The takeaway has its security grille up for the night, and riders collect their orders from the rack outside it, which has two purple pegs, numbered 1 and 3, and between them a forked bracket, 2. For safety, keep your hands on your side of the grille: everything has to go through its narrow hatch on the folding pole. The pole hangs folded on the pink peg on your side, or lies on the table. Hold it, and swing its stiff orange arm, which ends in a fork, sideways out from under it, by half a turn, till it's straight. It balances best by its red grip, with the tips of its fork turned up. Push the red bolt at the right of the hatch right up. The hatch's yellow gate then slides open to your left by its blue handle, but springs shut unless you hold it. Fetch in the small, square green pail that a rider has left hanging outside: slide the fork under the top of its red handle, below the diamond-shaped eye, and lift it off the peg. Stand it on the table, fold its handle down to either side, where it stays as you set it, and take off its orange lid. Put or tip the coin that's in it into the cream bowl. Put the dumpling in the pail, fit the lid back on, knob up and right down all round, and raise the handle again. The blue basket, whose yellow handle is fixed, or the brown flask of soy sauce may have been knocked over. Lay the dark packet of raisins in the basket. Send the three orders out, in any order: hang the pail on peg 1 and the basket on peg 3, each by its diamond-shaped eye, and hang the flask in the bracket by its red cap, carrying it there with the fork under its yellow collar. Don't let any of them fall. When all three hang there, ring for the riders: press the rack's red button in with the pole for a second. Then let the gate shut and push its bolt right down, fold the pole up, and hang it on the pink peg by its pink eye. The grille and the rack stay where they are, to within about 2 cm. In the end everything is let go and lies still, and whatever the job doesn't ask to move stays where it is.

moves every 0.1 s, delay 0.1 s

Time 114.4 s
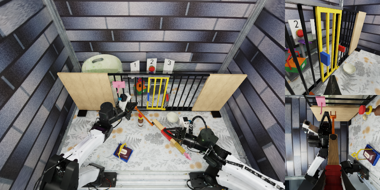C551 R524663324409507540508600502023 L489660365577508563564495423000

R515530492509509474490 L470473486507493500500
R515544491506510470490 L480479494509491502540
R515568494500512463490 L489478500512490502540
R510582502493512463490 L495473503514492502540
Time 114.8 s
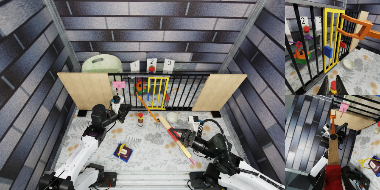C551 R528649318411494546509596528023 L481660360574513566567492427026

R508584508488510466490 L495470505515493501516
R506576510487508471490 L496465504516495500508
R509570502491508470490 L502467507517494501500
R512567494495508467490 L508471509517492502500
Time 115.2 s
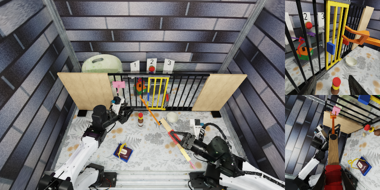C551 R530655318416505554524593529023 L481662361571516569570493429054

R515567487499509463490 L512475513517491503500
R518568488501511461490 L511476517517489504500
R519571490504512459490 L509475520518487504500
R519572492507512457490 L509471521518487503500
